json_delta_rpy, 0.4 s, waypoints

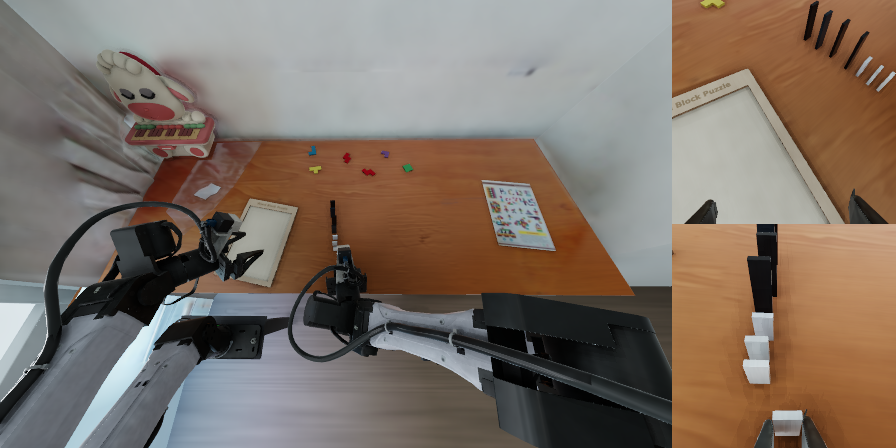R 199 -1 26, 87 7 -50, 10 -99 3, 14. L 221 240 109, 56 -56 -61, -67 -74 6, 70. Camera 68 15 564, 42 1 -91, 1 -100 -1

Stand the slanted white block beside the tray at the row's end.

{"right": {"position": {"x": 4.2, "y": 17.9, "z": 10.5}, "rotation": {"roll": 2.5, "pitch": -7.8, "yaw": -1.5}, "grip": 0.00}, "left": {"position": {"x": 9.9, "y": 8.5, "z": 25.3}, "rotation": {"roll": 0.7, "pitch": -4.0, "yaw": -7.8}}}
